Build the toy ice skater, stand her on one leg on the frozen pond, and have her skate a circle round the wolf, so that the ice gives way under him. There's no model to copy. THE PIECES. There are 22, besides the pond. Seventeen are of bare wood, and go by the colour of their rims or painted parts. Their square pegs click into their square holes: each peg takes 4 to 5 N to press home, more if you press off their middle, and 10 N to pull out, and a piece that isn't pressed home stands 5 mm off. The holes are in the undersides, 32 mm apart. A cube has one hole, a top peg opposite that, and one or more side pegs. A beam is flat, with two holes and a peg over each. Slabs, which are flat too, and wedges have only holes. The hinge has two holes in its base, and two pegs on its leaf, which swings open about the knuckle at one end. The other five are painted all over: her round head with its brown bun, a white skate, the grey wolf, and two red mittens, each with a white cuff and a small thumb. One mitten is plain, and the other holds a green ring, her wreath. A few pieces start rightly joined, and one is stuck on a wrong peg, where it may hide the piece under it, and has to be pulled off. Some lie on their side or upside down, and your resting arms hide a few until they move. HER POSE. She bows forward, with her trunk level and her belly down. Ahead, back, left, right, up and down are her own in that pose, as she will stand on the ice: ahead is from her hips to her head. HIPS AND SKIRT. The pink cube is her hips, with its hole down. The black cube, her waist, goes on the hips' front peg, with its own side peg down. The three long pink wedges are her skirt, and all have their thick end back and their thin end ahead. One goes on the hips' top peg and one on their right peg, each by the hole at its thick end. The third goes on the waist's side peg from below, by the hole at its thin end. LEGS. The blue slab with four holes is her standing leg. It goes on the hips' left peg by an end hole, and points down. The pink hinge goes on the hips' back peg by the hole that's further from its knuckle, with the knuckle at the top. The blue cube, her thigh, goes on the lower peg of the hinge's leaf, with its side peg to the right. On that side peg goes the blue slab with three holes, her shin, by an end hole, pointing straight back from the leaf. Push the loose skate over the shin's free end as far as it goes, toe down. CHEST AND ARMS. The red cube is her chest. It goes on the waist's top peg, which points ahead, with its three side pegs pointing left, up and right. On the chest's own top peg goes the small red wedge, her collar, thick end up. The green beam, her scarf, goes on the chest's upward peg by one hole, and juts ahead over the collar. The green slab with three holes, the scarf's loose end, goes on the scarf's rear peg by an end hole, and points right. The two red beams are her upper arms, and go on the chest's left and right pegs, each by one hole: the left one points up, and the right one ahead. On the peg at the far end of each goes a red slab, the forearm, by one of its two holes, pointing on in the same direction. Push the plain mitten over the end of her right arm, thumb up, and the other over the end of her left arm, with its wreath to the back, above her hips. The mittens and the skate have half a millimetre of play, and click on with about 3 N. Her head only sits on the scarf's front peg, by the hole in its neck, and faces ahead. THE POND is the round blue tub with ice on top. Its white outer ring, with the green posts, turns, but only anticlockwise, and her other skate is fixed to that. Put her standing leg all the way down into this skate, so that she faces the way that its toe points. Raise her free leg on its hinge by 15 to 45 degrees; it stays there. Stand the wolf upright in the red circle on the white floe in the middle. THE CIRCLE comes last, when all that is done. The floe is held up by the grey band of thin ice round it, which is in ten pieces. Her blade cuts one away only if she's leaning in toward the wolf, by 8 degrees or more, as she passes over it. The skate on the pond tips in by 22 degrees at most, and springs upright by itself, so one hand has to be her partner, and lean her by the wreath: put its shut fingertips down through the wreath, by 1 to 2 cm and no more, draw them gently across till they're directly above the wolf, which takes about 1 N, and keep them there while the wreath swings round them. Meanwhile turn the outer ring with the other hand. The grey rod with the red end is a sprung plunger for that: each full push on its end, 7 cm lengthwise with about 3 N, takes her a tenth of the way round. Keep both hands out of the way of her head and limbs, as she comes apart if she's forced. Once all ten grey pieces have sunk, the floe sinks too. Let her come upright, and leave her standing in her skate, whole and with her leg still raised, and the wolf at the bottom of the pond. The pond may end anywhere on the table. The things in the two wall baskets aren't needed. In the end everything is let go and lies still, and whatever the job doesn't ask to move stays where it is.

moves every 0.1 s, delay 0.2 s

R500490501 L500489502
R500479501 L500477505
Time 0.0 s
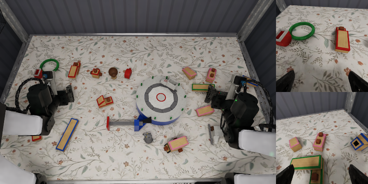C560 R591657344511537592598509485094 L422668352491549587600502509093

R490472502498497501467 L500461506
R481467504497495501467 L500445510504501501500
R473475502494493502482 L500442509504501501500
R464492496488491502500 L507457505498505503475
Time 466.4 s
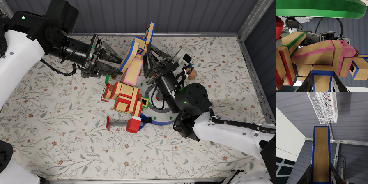C560 R511596342452463580470592524031 L496598324593533485521484596031

R498504501
R498504501
R499503500
R499502500
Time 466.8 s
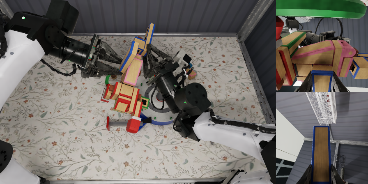C560 R511596342452465580471593523031 L496598324593533485521484596031

R499502500
R499502500
R499502500
R499502500
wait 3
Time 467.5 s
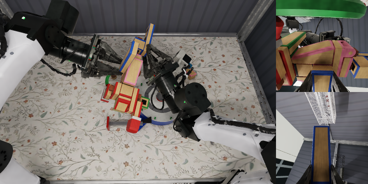C560 R511597342451465580471593523031 L496598324593533485521484596031

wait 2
R499500498
R499501497
R499501496
R500501497
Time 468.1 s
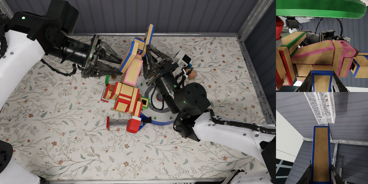C560 R510597342451466580472593522031 L496598324593533485521484596031

R501499498
hold
hold
hold
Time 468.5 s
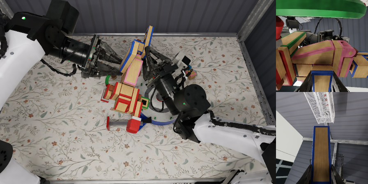C560 R510598341451466580472593522031 L496598324593533485521484596031

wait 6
R496499494501498501490 L499499503502500500490
R492498489502495502490 L499499506504499500490
R486498484502491501490 L498500513508498500490
R480498480503488499490 L498499519511498500490
R473498474504483498490 L497499524514497500490
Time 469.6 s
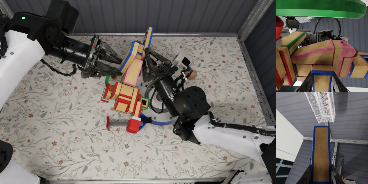C560 R510598340451465580471593523031 L496598323593533485521484596031

R467498468504479498490 L496499530518496500490
R468498469504480498490 L497499530517496500490
R469498469504481497490 L497499528516496500490
R469499469504481497490 L497499528516496500490
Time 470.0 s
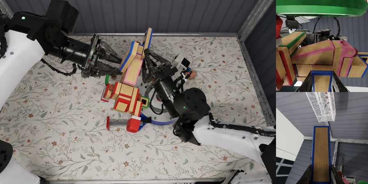C560 R510598339450465579471593523031 L496598324593533485521483596031

R469499468504481497490 L497499528516496500490
R469499468504481497490 L497499528516496500490
R469499467504481497490 L497499528516496500490
R475499474503485498490 L498499522513497500490
R481499480502488499490 L499499517510498500490
R484499484502490499490 L500500513507498500490
